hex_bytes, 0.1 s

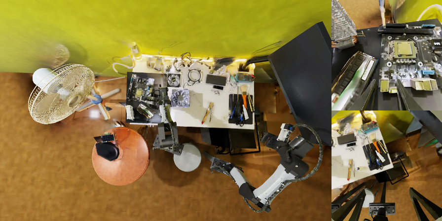R 583 910 -60, 15 89 43, 94 1 -35, 93. L -114 1177 171, -66 73 16, 20 -3 98, 42. Camera 1834, 1 100 9, 100 -1 0

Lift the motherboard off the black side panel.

800800800800800800000800800800805805800999
